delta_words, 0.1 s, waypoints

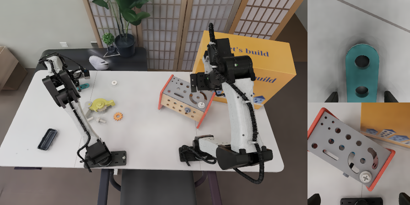R 201 562 408, -1 91 42, 100 -1 5, 94. L -463 848 610, 18 98 7, 37 0 -93, 54. Camera 862, -1 86 51, 100 1 0

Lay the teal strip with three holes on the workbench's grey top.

R right 0 tipaway 0 L right 4 away 1 cw 1 close 8
